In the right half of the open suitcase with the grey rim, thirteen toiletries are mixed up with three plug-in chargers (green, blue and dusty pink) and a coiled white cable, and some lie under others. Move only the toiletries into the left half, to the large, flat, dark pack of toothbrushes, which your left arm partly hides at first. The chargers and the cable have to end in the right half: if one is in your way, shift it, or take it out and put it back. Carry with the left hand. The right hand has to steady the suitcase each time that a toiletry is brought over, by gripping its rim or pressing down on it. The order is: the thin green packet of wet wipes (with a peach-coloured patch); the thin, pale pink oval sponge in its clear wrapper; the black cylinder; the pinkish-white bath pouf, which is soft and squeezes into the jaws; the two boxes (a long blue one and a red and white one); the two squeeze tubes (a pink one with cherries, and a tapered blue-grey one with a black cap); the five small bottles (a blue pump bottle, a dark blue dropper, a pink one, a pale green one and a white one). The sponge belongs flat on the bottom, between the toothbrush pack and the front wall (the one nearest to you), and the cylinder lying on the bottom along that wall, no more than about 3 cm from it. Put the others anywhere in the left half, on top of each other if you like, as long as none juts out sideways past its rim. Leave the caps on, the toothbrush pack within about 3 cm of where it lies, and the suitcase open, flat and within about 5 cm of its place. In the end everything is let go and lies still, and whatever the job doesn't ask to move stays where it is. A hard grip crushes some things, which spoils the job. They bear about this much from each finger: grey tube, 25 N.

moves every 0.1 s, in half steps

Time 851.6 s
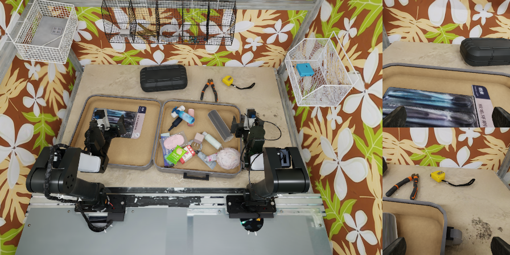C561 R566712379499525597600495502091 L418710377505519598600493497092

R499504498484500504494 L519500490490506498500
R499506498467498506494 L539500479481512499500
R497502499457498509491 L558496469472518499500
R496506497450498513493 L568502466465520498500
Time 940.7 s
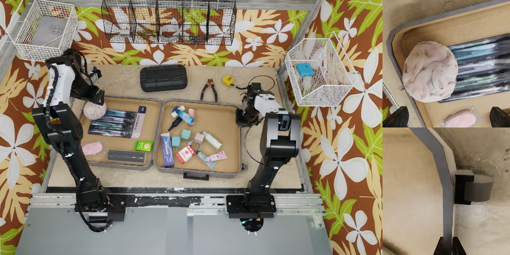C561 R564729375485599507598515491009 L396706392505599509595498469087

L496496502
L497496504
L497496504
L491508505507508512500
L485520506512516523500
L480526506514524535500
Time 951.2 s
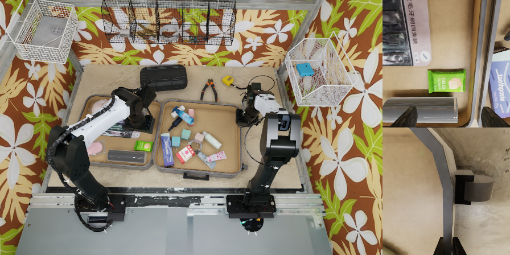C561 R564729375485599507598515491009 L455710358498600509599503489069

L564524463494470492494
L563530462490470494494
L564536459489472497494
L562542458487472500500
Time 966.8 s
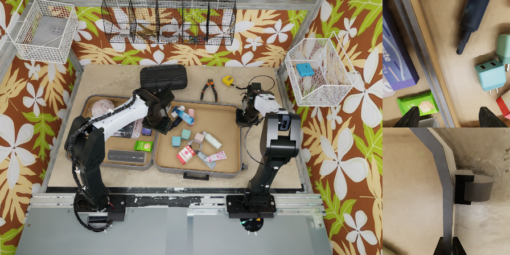C561 R564729375485599507598515491009 L473716361506599510592498462064

L563488453523532492500
L563490453522530490500
L562490455521530489500
L562490455521530489506
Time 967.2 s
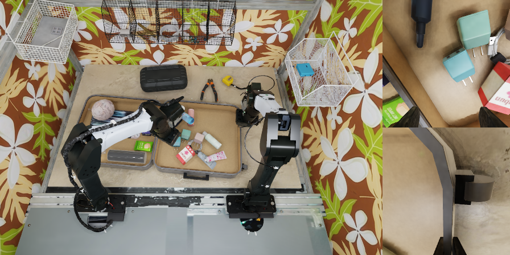C561 R564729375485599507598515491009 L482717351512598515585498447065

L565490456523530488506
L545488474518522491500
L541488478517520489500
L538486482517518489500
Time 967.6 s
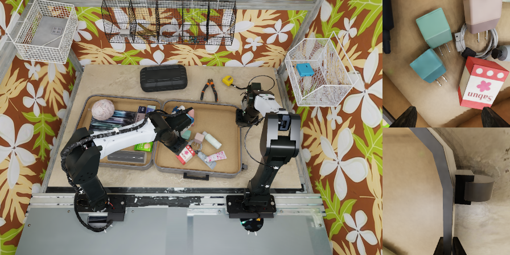C561 R564729375485599507598515491009 L490717345517597519577498437069

L537488476515518490500
L533486480513516491500
L528486485511512492500
L522486490512510493500
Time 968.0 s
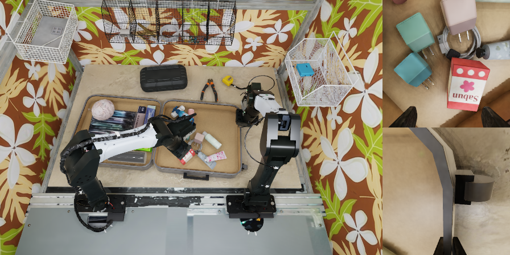C561 R564729375485599507598515491009 L494718341521596520573499431069

L521486489512510493500
L520488487511510492500
L517488489510510493500
L516486492510510493500
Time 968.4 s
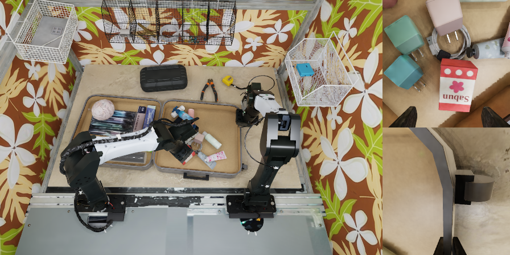C561 R564729375485599507598515491009 L497718339523595521570499428069

L519484492510510493500
L518486491510508493500
L512486493509506495500
L508486498509504495500
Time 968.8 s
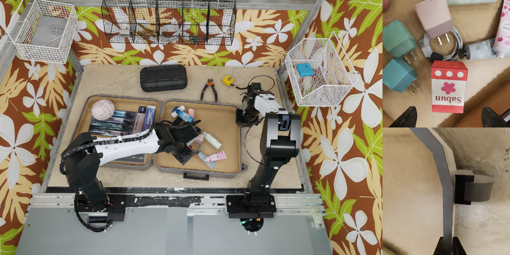C561 R564729375485599507598515491009 L499718337525594522567499426069

L504486503507504496500
L504486503507502496500
L504486503506502494500
L504486503506502494500
L503488501506502494500
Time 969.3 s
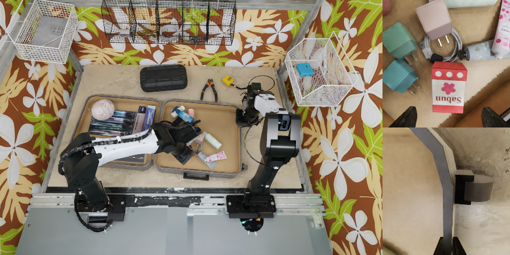C561 R564729375485599507598515491009 L499717337526594523567499426069

L503492501
hold
hold
hold
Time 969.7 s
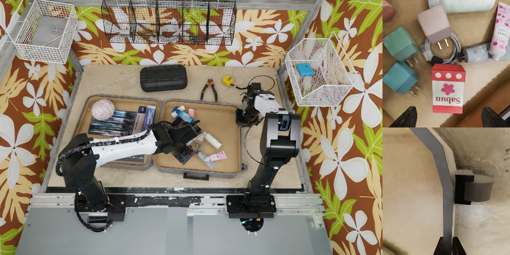C561 R564729375485599507598515491009 L499716338528593525567500425069

hold
hold
L497522499496502500500
L496540497494504497500
L500556500494504497500
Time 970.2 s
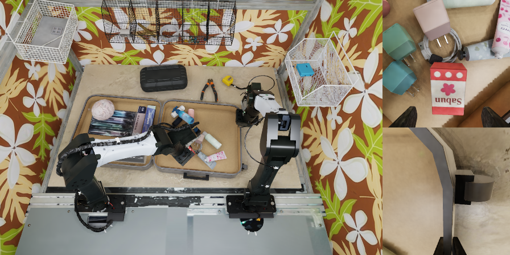C561 R564729375485599507598515491009 L498720337528593524565500424069

L507558505494502497500
L517550511495500496500
L516540512
L510542510
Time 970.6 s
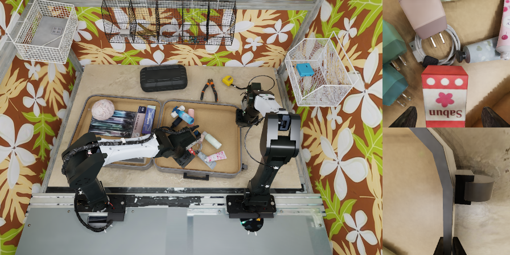C561 R564729375485599507598515491009 L500725337530593523564498424069

L507538510
L505542509
L502542508
L501542506495498503500
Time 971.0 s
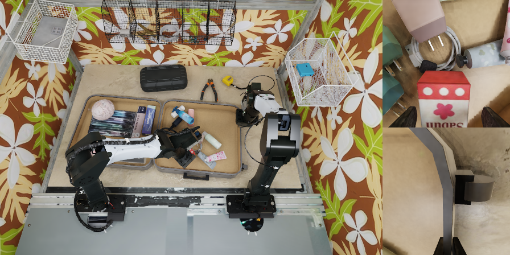C561 R564729375485599507598515491009 L501727338530592524565498424069

L502538508
L501540506
L501536506495498503500
L497530504495500503500
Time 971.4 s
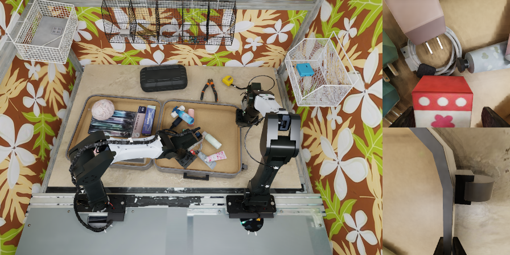C561 R564729375485599507598515491009 L502730338531592524564498424069

L497526504495500503500
L496524502493500504500
L495522503493498504500
L495522503493498504500
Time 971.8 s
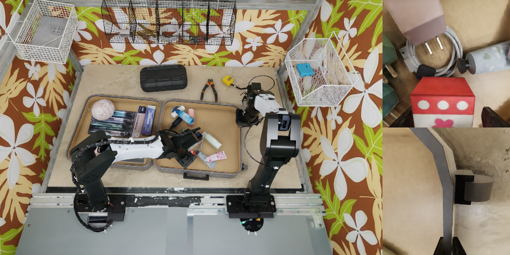C561 R564729375485599507598515491009 L502731338531592524564498423069

L496518502495498503500
L498510501
hold
hold
